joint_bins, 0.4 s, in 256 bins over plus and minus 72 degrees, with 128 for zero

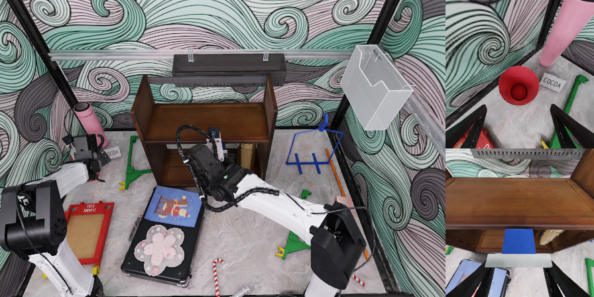R joints 51 98 82 -27 41 31, 373 -30 258, 87 -1 -50, -1 -100 0, 72. L joints 9 105 66 -8 -27 -25, 452 453 130, 54 55 -64, 71 -70 0, 99. Camera -127 -54 880, 65 0 -76, -1 -100 -1

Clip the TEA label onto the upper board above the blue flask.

126 130 130 129 126 126 80 128 128 128 128 128 128 255
